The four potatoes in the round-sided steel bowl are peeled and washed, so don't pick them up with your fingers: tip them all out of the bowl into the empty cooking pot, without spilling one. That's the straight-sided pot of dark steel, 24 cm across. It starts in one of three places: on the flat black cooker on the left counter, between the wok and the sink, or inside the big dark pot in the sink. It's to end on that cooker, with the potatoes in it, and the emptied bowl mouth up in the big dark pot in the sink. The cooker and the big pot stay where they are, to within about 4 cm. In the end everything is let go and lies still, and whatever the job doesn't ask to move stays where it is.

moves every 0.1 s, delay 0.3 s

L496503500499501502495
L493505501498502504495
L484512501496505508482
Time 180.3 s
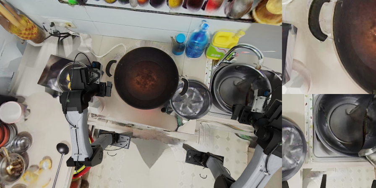C578 R594684269510587548598499481092 L434686298510589544598498482092

L475518502494507513484
L465524502492509517474
L461526502491512520481
L468519502494510517491
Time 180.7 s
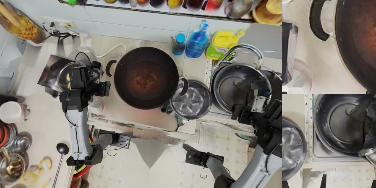C578 R594684269510587548598499481092 L432687299508590542598500480076

L468518502494512518490
L464518502493512519490
L469516501493510516495
L466518501491511517500
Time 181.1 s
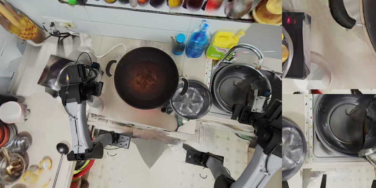C578 R594684269510587548598499481092 L422695299497594534595513472052

L463519502491512519500
L468516501492510516500
L469520500491509515500
L470521502493509514500
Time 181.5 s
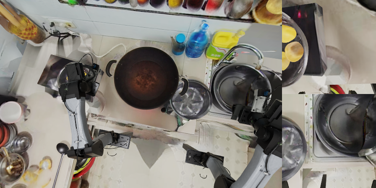C578 R594684269510587548598499481092 L413701300486595529589525462045

L472521501493508512500
L477521500493506509500
L482518501495505507500
L485516500496504505500
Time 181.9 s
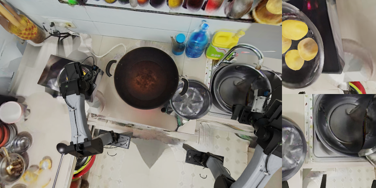C578 R594684269510587548598499481092 L404707302475594525582534454045

L488514500496503504500
L489511500497502504500
L491509500498502503500
L492508499498501502500
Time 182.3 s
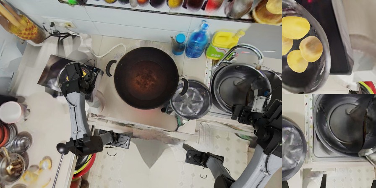C578 R594684269510587548598499481092 L399713303471593522578537449045

L493509500
L493510500
L493510500
L494507499
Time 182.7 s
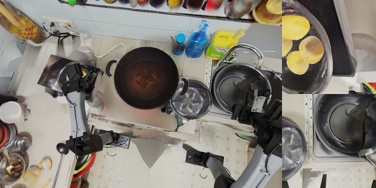C578 R594684269510587548598499481092 L398716303470593522577537448044

L495504499
L496502499
L496502499
L496502499
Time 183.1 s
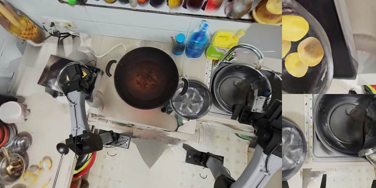C578 R594684269510587548598499481092 L397718304470593521577537448044

L496502499
L496502499
L496502499
L497502499
L498501500
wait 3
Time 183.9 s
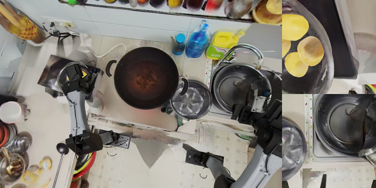C578 R594684269510587548598499481092 L396718303469593521576537447044

hold
L498503500
L498508501
L497518501
L496526502
L494530503498500500491
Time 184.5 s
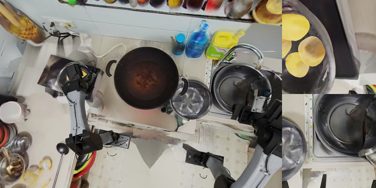C578 R594684269510587548598499481092 L395719304469593521576538447044

L494529503498501499491
L495524503
L498515501
L500512501499501499494
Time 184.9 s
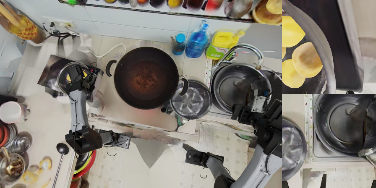C578 R594684269510587548598499481092 L393727306468592521576539448038

L500511502500501499494
L499512502
L499512501
L500510501
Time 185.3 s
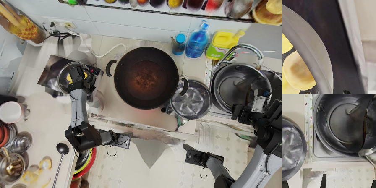C578 R594684269510587548598499481092 L392732306468592521576539447032

L500510501
L501510502
L501507501
L502504500
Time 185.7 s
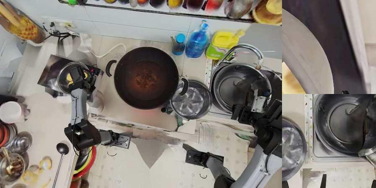C578 R594684269510587548598499481092 L390736307467592521575539447030

L501502499
L502502499
L502502500
L503501500
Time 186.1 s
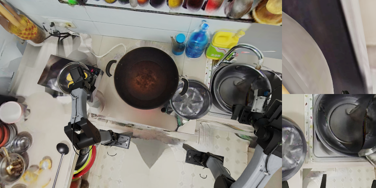C578 R594684269510587548598499481092 L390737307467592520575538447030

L502501500
L502501500
L503501500
L503501500
L502501500
L502501500
L503501500
L503501500
L503501500
L503501500
L502501500501500498470
L502501500500500499470
L502500501501500499491
L501498502501500500493
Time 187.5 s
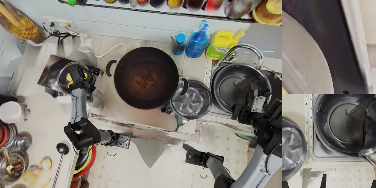C578 R594684269510587548598499481092 L390738307467592520575538446020

L501498502501500500493
L501498502501500500493
L500494504502500500493
L500489505503500501493
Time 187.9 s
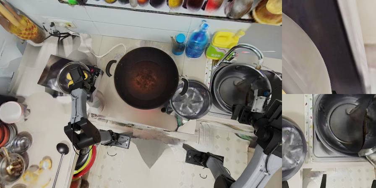C578 R594684269510587548598499481092 L390738306468593520576537446008

L498475508506500503493
L496461511509500504493
L497445512512500505493
L496428515515501507493
L493430519517500508493
L487429514519500509493
L484434502516499508493
L477445487513498507493
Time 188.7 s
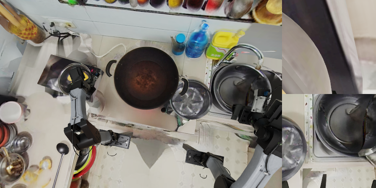C578 R594684269510587548598499481092 L392735304472594517576533445008

L468452482512497508493
L468458483512497509493
L469465479510498509493
L471471477508499509493
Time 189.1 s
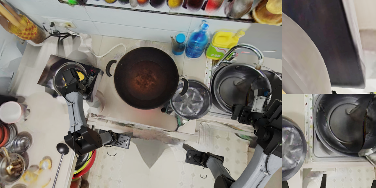C578 R594684269510587548598499481092 L388727301471593521578535448008

L469473475508499509493
L476472485508501509493
L476471485508501509493
L473472483509501509493
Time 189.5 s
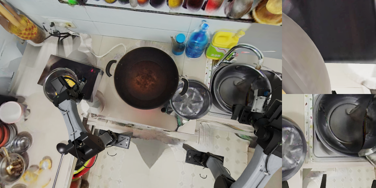C578 R594684269510587548598499481092 L379725291468592521580538454008

L469473477509500509493
L476472484508500510493
L477476486507501510493
L475480485507502509493
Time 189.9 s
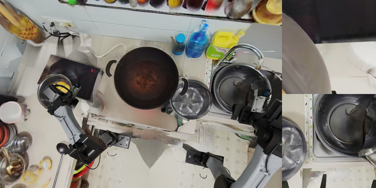C578 R594684269510587548598499481092 L371725283467592521581539457008

L471484480506502508493
L478482487505502508493
L478488491505502508493
L476496492505503506493
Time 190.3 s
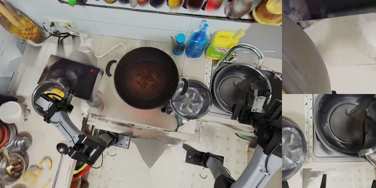C578 R594684269510587548598499481092 L363726274465592521582540460008

L473503488504502505493
L478500491503502504493
L480503492502502504493
L478505493503503505493
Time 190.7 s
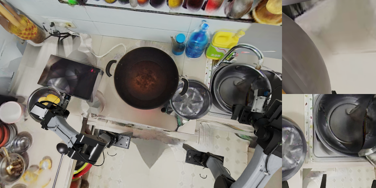C578 R594684269510587548598499481092 L357729267463591520583542462008

L476506493504503505493
L481511492503502504493
L485512495503503503493
L489503502503503504493
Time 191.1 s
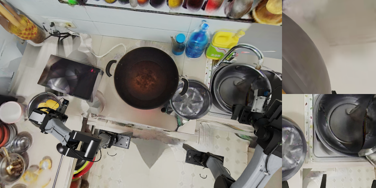C578 R594684269510587548598499481092 L351737260465592517584539463008

L493501505504503503493
L493500508504503504493
L492499508504503504493
L493499508504502503493
